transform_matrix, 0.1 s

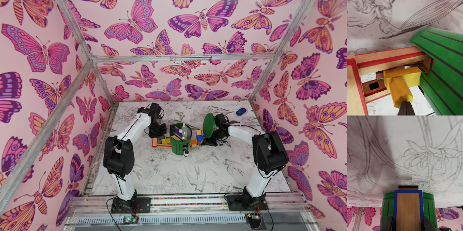R 334 -109 55, 4 63 -78, -100 5 -1, 31. L 338 134 121, -1 -35 -94, 4 -94 35, 0. Camera -105 73 888, 62 0 -78, -2 -100 -1
right matrix: -0.030 -0.999 0.037 0.334 -0.776 0.047 0.629 -0.109 -0.630 -0.010 -0.777 0.055; gripper: 0.031
left matrix: 0.999 0.037 -0.013 0.338 0.030 -0.936 -0.352 0.134 -0.025 0.351 -0.936 0.121; gripper: 0.000

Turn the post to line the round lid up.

right matrix: -0.027 -0.999 0.039 0.334 -0.771 0.045 0.635 -0.105 -0.636 -0.012 -0.771 0.055; gripper: 0.000
left matrix: 0.995 0.048 -0.084 0.328 0.023 -0.960 -0.279 0.145 -0.094 0.275 -0.957 0.095
